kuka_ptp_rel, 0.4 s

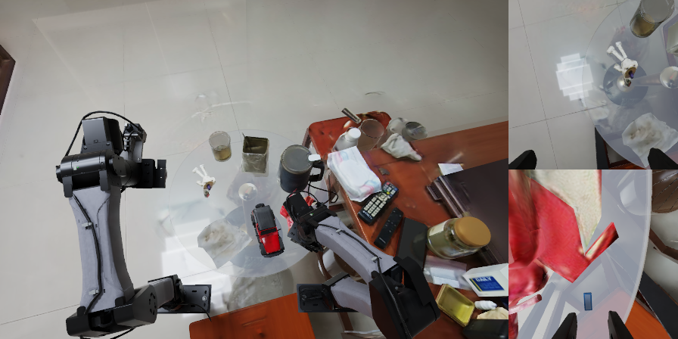R joints 28 74 38 -51 8 59, 174 -168 28, 9 -10 -99, -52 -85 4, 28. L joints 12 78 99 -85 7 11, 276 283 299, 44 -1 -90, 0 -100 1, 92. Camera -41 16 898, 48 -2 -87, -1 -100 2

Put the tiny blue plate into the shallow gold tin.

R: PTP_REL {A1 0.09, A2 0.05, A3 -0.04, A4 0.26, A5 0.07, A6 -0.04}
R: GRIP(28.0)
